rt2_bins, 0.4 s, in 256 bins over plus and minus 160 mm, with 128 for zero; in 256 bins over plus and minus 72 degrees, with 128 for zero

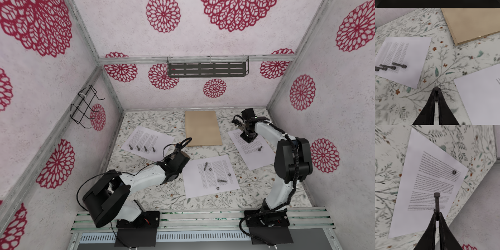R 416 -312 97, 32 -30 -90, 55 -71 43, 7. L 281 145 77, 70 6 -71, -16 -96 -24, 7. Camera -125 61 880, 63 0 -77, -1 -100 -1

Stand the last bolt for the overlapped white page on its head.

0 120 123 129 111 165 153 255 153 158 126 114 101 152 255
